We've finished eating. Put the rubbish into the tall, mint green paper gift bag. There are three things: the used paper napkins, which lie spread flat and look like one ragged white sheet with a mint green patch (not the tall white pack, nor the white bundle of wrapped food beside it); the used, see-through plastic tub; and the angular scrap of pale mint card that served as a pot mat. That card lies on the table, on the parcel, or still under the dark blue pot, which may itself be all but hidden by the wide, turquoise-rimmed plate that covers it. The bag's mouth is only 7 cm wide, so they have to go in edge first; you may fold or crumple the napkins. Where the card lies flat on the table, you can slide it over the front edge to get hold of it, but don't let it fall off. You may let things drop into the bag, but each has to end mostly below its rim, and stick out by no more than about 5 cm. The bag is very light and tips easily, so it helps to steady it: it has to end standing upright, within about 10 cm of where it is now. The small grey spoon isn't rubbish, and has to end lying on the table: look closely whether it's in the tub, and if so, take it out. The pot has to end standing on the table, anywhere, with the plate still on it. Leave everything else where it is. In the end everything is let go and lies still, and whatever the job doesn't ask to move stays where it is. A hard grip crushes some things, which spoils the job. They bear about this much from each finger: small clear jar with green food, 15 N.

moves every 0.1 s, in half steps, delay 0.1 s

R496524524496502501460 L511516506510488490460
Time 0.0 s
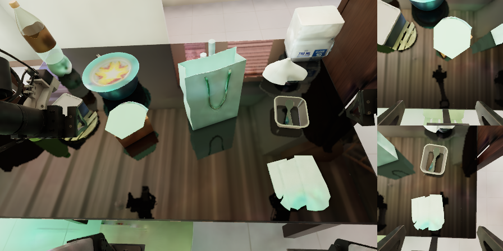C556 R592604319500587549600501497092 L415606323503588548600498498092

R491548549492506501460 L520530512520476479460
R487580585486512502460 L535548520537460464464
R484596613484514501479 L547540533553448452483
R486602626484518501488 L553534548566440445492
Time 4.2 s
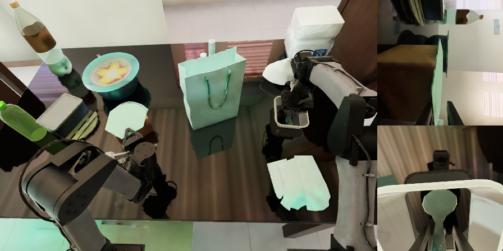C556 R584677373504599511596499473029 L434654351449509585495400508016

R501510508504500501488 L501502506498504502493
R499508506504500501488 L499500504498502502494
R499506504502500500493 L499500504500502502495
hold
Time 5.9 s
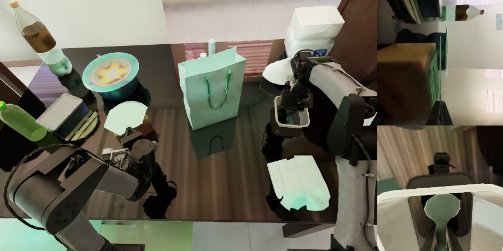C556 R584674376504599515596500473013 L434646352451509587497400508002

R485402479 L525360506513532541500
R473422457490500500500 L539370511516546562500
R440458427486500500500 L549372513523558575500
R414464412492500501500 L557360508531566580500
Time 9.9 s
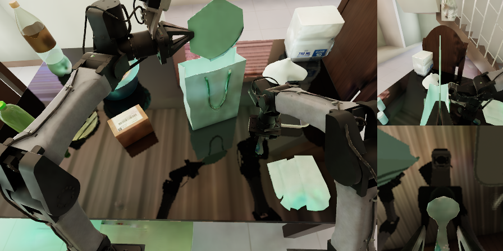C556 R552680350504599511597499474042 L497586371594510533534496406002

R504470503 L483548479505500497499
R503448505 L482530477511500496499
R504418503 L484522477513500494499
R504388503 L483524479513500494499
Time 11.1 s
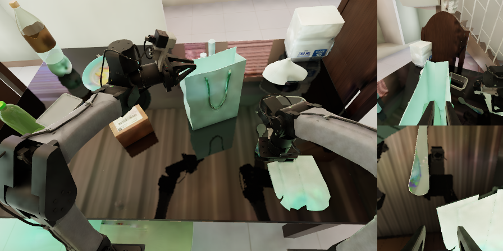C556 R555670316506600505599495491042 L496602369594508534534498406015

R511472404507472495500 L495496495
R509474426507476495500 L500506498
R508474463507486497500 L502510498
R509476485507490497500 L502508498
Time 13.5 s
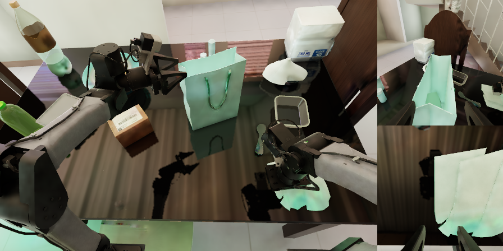C556 R556670302506599508600493506042 L484603367592510537538493408074

R493568505 L384448397507474509509
R493550505 L409472415504476511500
R496536501 L432494437498480510500
R496528499 L465508468497488508500
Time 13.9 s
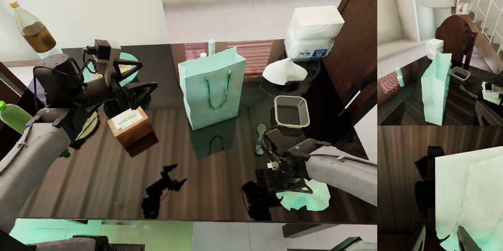C556 R556676302506599509600493506042 L466594352586511550551497414092

R499528494 L482514485497494508500
R502528490496500497460 L495508495499496506500
R502528488496500497460 L496500497503496505500
R502522490496500497481 L496496497505496505500
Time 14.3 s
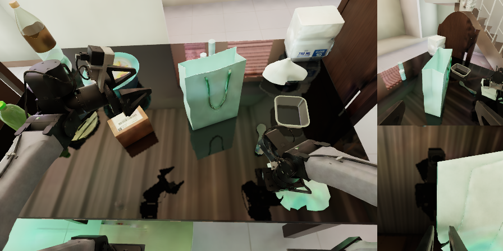C556 R555677303506599510600494506014 L463596350584514552553495415092

R501514494498500500492 L496494497505498505500
R501514494498500500492 L496494497505496505500
R501512494498500500492 L496492499506496503500
R501512494 L498490500
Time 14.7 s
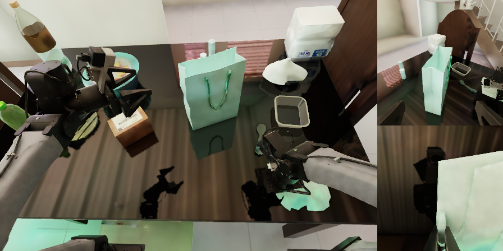C556 R555678303506599510600493506009 L463596349584515552553496416092

R501512494 L498492500
R501512494 L500496502
R501512496
R501512494
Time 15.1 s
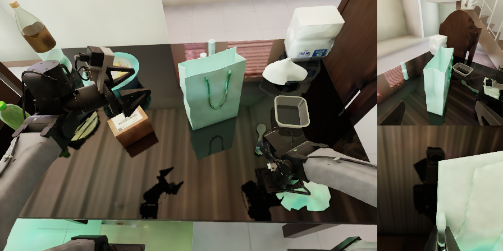C556 R555678303507599510600493506009 L462596349583515553554498416092

R501512494
R501512494
R501512494
R501512494
R501512494
R501512494
R501512494
R501512494
R501478494
R501444494
R498394498498502502492
R496348501501502504492
R488322508512506510492
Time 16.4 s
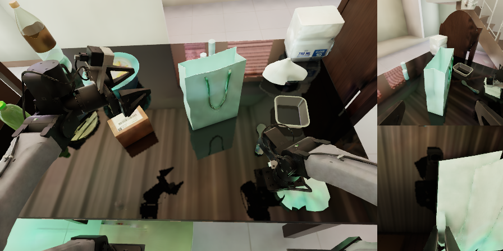C556 R555672304507599510600493506009 L462595349583515554554498416092

R490322500514508513492
R489334496517512517492
R483338503523516522492
R476336510530518528492
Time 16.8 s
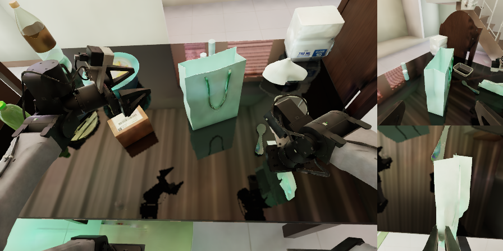C556 R551646310500597523600500503009 L462595349583514554554498416092

R471332515533520530492
R468330521537520533492
R470330523539522533492
R473330526541522534492
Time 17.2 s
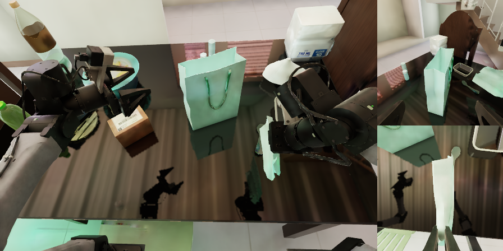C556 R544620316488589543599516496009 L462595349583514554554498416092

R475330528543522534492
R476332534543522532492
R475338538541524532492
R469350549541522532492
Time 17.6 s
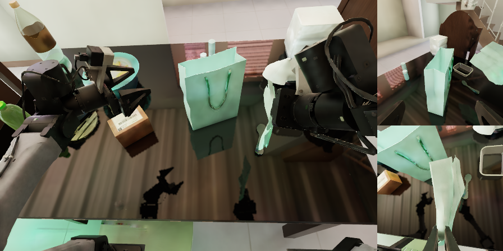C556 R537594323478574564594533493009 L462595349583514554554498416092

R466360557541520534492
R454376575546516536492
R441382595552512541492
R425394615557508546493
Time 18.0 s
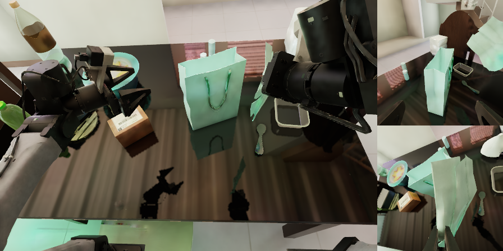C556 R531582331476562574590544493009 L462595349583514554554498416092

R413394629562504549493
R405398638564502552493
R405398640566500554493
R405392638568498554493
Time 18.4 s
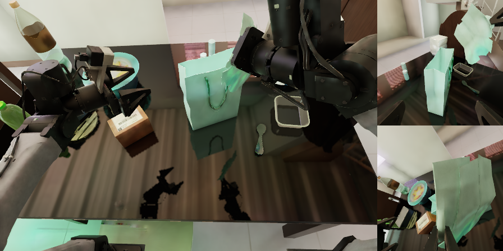C556 R518577350469541586581558502009 L462595349583514554554498416092

R408384632569496557493
R427382607564494552493
R446378580557494546493
R475370536548494539493
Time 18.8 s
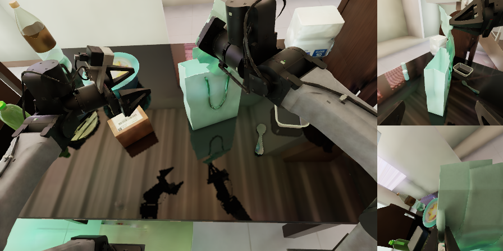C556 R501579374464517592570570514008 L462595349583514554554498416092

R495368507541494532493
R506382491532494524493
R508400489525494519493
R506414489522494516493
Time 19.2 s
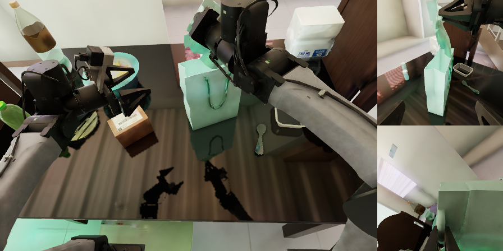C556 R500572376464506593565573521008 L462595349583514554554498416092

R508420491520494516493
R506432491518494513493
R507454493513496508493
R507474495507498505493
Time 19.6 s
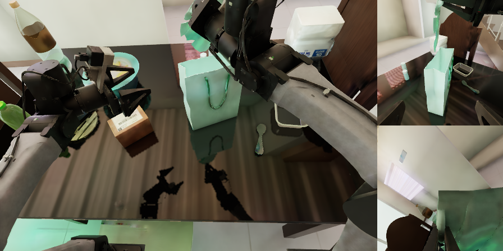C556 R499564375461497592560575528008 L462595349583515554554498416092

R507484495
R505490495
R505492495
R505494495
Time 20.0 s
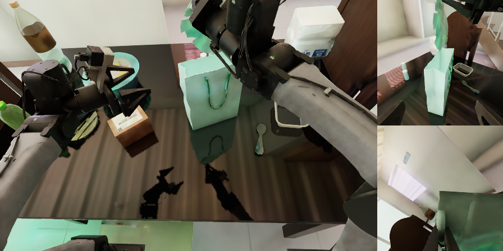C556 R499563376461495592560575529008 L462595349583515554554498416092

R505494497
R505494497
R505494497
R505494497
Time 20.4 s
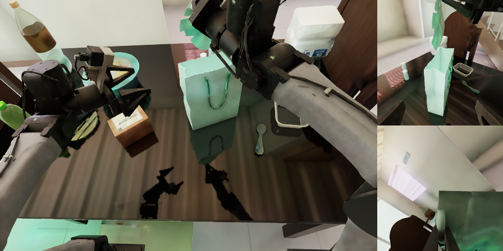C556 R500563376461495592560575529008 L462595349583515554554498416092

R503494494
R503496496
hold
R500504500
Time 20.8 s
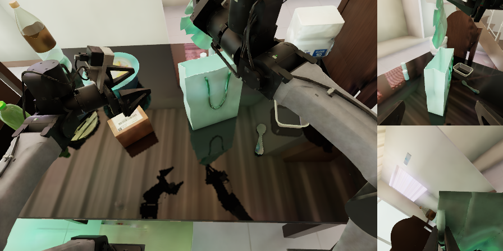C556 R500561375461494592559575530008 L462595349583515554554498416092

R500506502
R500506502
R500506502
R500506502
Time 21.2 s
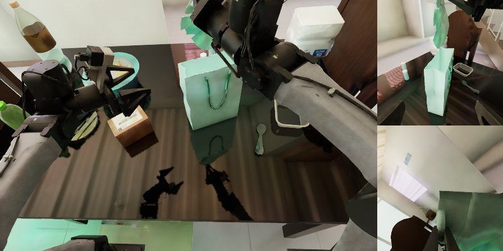C556 R500561375461494592559575530008 L462595349583515554554498416092

R500506502
R500506502
R500506502
R500506502
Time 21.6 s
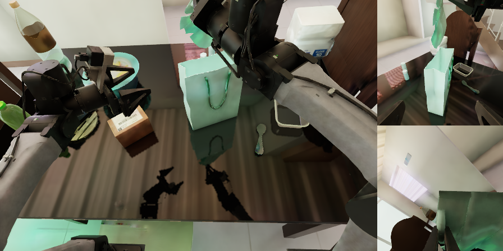C556 R500561375461494592559575530008 L462595349583515554554498416092

R500506502
R500506502
R500506502
R500506502
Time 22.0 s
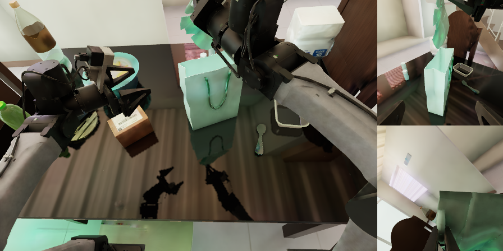C556 R500561375461494592559575530008 L462595349583515554554498416092

R498506502
R498506502
R498506502
R498506502
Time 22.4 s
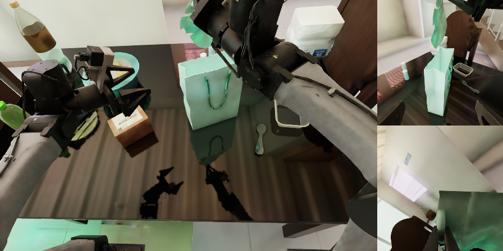C556 R500561375461494592559575530008 L462595349583515554554498416092

R498506502
R498506502
R500504502
R500506502
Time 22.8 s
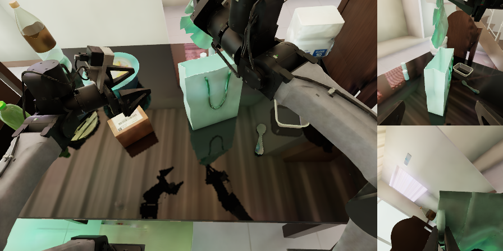C556 R500561375461494592559575530008 L462595349583515554554498416092

R500504502
R500504500
R498504500
R500504500
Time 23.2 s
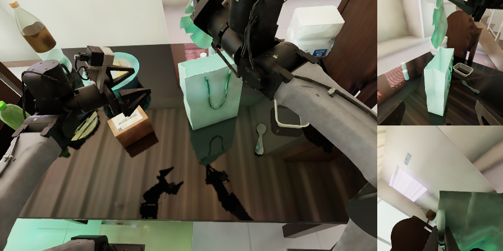C556 R500561375461494592559575530008 L462595349583515554554498416092

R500504502
R500504502
R500504500
R498504500
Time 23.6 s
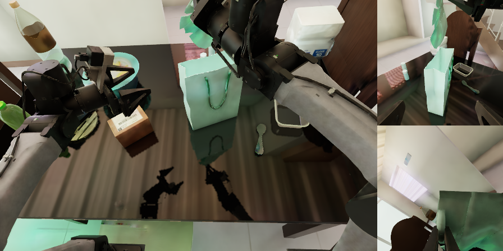C556 R500561375461494592559575530008 L462595349583515554554498416092

hold
R500504502
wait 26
R502510490495502503493
R506520479491506507493
R509528471490506512493
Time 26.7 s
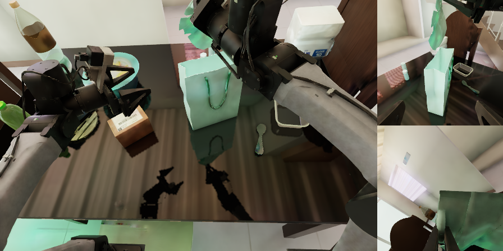C556 R500565375461497592560575528008 L462595349583514554554498416092

R521510463493510517493
R523494463498510522493
R519488471503510527493
R517496483505512529493
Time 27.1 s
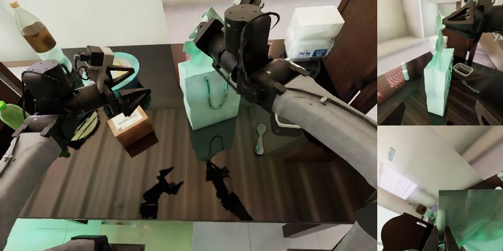C556 R502579374465508593560578516008 L462595349583514554554498416092

R514508492503512529493
R515510496503512529493
R515508496503512529493
R516510499505512527493
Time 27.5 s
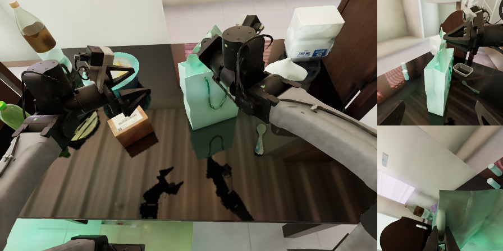C556 R504590374469512594555583507008 L462595349583514554554498416092

R516512503505512527493
R517514507505512527493
R515516509503512527493
R511498508506510523519
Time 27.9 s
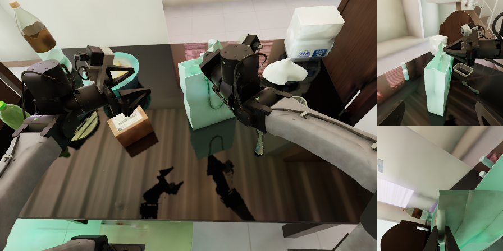C556 R505600374472515595549587501008 L462595349583514554554498416092

R509484508507508517519
R507476507510508512515
R507478507508506510500
R507480507509506508500
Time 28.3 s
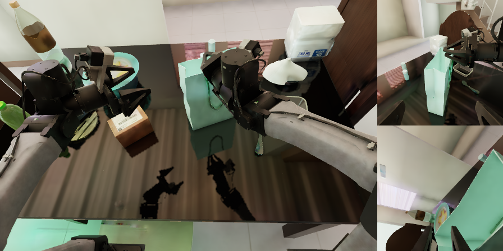C556 R505601375473513595543590500026 L462595349583514554554498416092

R505484505507506505500
R505488505505504505500
R503494505
hold
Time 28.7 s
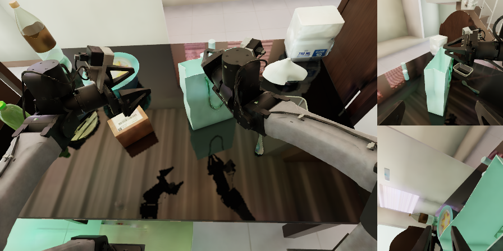C556 R506599375474510596541591502026 L462595349583514554554498416092

hold
R498504502
R498506502
R498506502
R498504502
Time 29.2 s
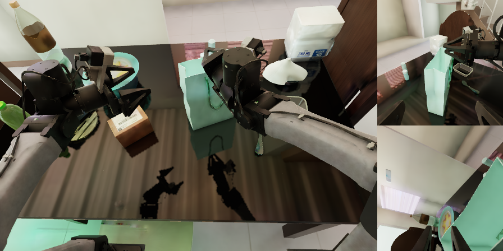C556 R506599375475509596540591502026 L462595349583514554554498416092

hold
hold
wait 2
R517490473489506502500
R534482445479512504500
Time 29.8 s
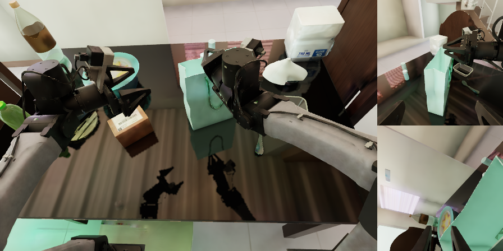C556 R506599376475510596540592501026 L462595349583514554554498416092

R567492418462522508500
R597488397453528512500
R615516398449532515500
R627564412441532514500
